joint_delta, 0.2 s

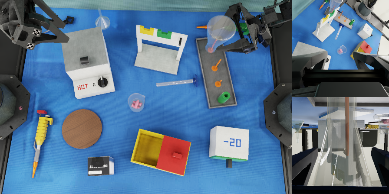R joints -75 14 46 75 65 35, 230 -218 76, -20 85 -49, -97 -22 1, 67. L joints 40 -38 33 -34 59 13, 106 187 319, 2 -75 -67, -82 -39 41, 51. Camera -180 4 819, 27 0 -96, 3 -100 1

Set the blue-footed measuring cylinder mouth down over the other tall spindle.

R442457490431537543501 L500500500500500500501
